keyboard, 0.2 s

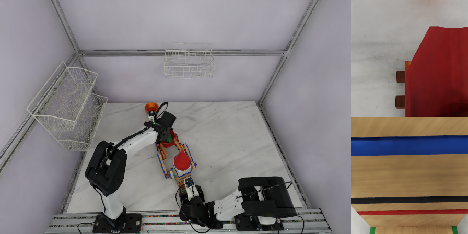R 58 863 274, -33 51 80, 92 0 39, 63. L -104 753 531, -25 77 59, 92 -1 40, 3. Camera 878, 0 76 65, 100 0 0

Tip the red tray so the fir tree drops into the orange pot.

R> a5 w11 x41 L> a4 f1 w10 x3
